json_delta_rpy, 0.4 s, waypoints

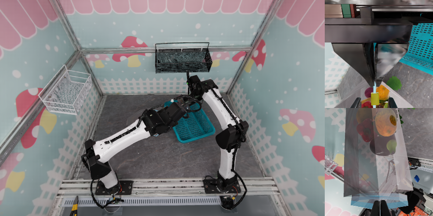R 326 -25 293, -17 82 -54, -58 -53 -62, 1. L 295 -6 307, 78 -14 -61, -59 -51 -63, 30. Camera -132 34 876, 63 -1 -77, -1 -100 0

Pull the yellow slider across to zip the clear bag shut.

{"right": {"position": {"x": 0.4, "y": 0.1, "z": -0.1}, "grip": 0.00}, "left": {"position": {"x": -1.9, "y": 3.4, "z": -0.3}, "rotation": {"roll": -0.1, "pitch": -0.1, "yaw": 0.5}, "grip": 0.00}}
